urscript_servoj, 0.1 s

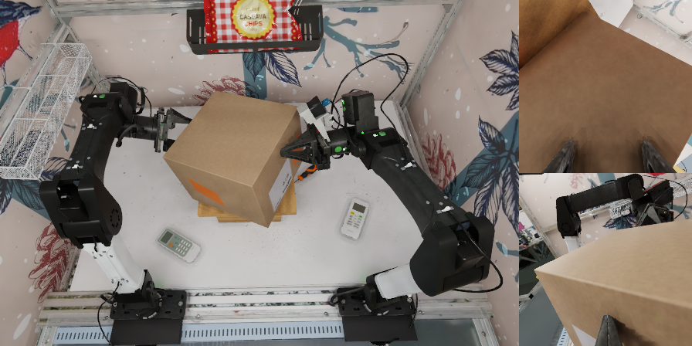R joints 15 85 74 -29 -82 -21, 270 -63 345, -15 98 -8, 94 12 -32, 0. L joints 3 108 103 -78 69 -42, 374 170 290, 10 -93 -37, 59 -24 77, 59. Camera -118 -15 899, 52 2 -86, -1 -100 -3
servoj([0.2603, 1.4805, 1.2888, -0.5015, -1.4282, -0.3645]) # right
rq_move(255) # right
servoj([0.0584, 1.8780, 1.7972, -1.3655, 1.1969, -0.7309]) # left
rq_move(93) # left

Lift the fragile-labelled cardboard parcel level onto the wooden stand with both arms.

servoj([0.2694, 1.5514, 1.2885, -0.6203, -1.3381, -0.3799]) # right
servoj([0.0192, 1.8804, 1.8351, -1.3133, 1.2439, -0.7587]) # left
rq_move(92) # left
